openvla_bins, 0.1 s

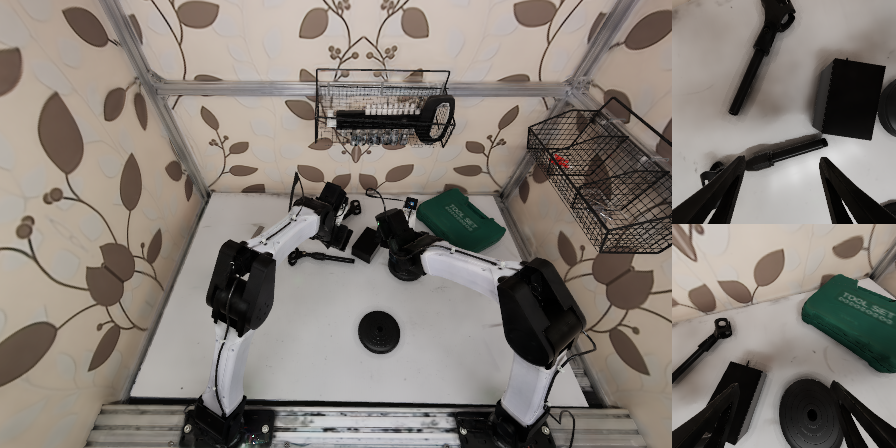R 192 23 856, 22 -24 95, 95 25 -15, 93. L -9 47 885, 17 31 94, 90 33 -27, 77. Camera 802, 0 -63 -77

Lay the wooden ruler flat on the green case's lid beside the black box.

111 124 135 125 132 134 255 107 134 124 125 125 127 189
